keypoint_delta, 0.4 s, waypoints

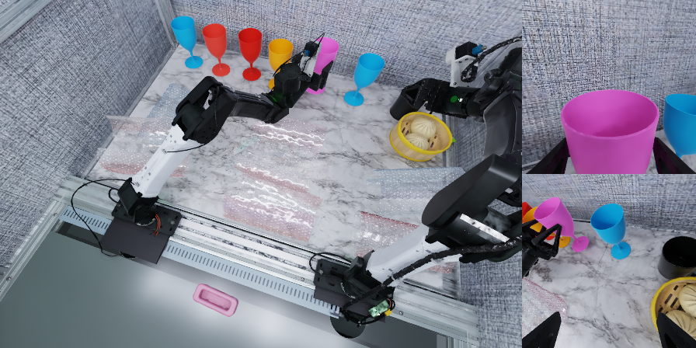R 406 472 454, -27 62 74, 95 31 9, 89. L 187 538 670, 59 -11 80, 80 1 -59, 74. Camera 710, 0 90 44, 100 0 0

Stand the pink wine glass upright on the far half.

R499499500498500500506502500 L501533505490494507506494493
